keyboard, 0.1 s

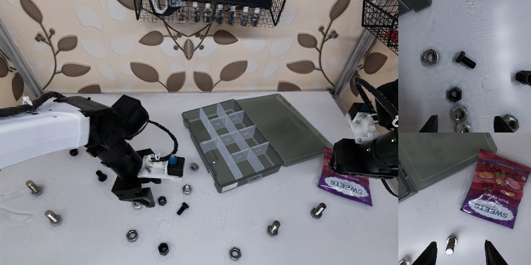R 323 429 295, 5 91 40, 99 0 -11, 49. L -105 491 267, 38 92 -8, -11 -4 -99, 56. Camera 571, 0 74 68, 100 0 0

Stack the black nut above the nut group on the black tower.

R> x1 L> d2 f4 e1
